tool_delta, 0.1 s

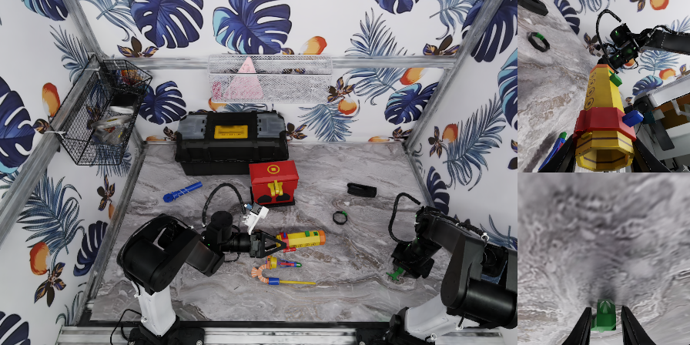R 435 880 320, -4 100 -5, 77 0 -64, 30. L 58 773 358, 99 12 1, 10 -82 -56, 48. Camera 900, 0 78 63, 100 0 0

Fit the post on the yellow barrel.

R502499503501501499499 L500500500500500500489
